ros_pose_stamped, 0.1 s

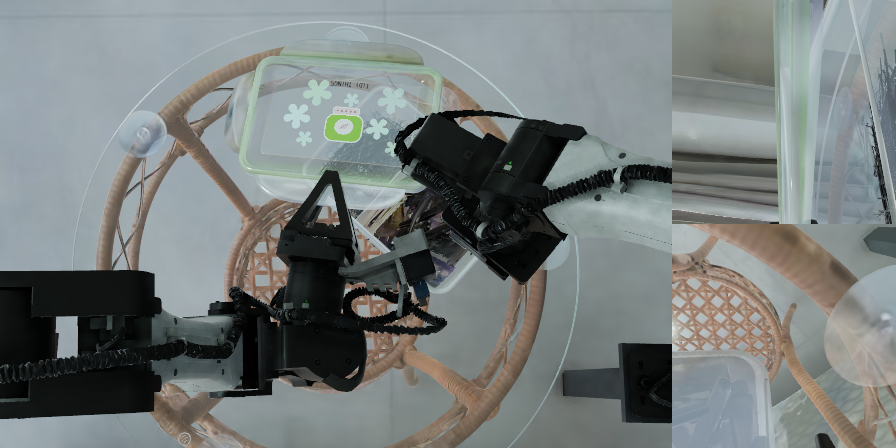R 138 -160 23, -6 -4 -100, -64 -76 7, 23. L 189 7 77, 99 -14 -6, -8 -16 -98, 10. Camera -8 -6 854, 20 1 -98, 2 -100 -1
right_pose: {position: {x: 0.1383, y: -0.1597, z: 0.0226}, orientation: {x: 0.938, y: -0.344, z: -0.022, w: 0.031}}
right_gripper: {position: 0.0225}
left_pose: {position: {x: 0.1887, y: 0.0074, z: 0.0772}, orientation: {x: -0.522, y: 0.507, z: -0.552, w: 0.406}}
left_gripper: {position: 0.0105}

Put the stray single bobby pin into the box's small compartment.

right_pose: {position: {x: 0.1381, y: -0.1563, z: 0.0409}, orientation: {x: 0.937, y: -0.347, z: -0.014, w: 0.021}}
right_gripper: {position: 0.0216}
left_pose: {position: {x: 0.1866, y: 0.0123, z: 0.0473}, orientation: {x: -0.503, y: 0.540, z: -0.530, w: 0.417}}
left_gripper: {position: 0.0000}
